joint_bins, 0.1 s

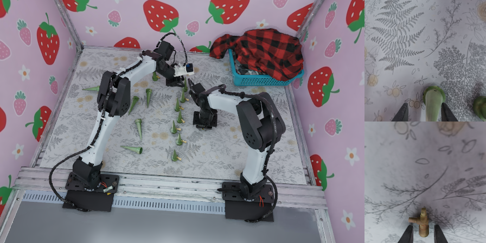R joints 33 107 66 -49 0 36, 271 -127 14, 0 0 -100, -5 -100 0, 22. L joints -25 146 128 -45 30 55, 501 -19 50, 14 -62 -77, -99 -9 -11, 35. Camera -186 -38 876, 49 1 -87, 6 -100 2

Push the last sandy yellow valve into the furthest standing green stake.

128 128 128 128 128 128 0 128 128 128 128 128 128 82
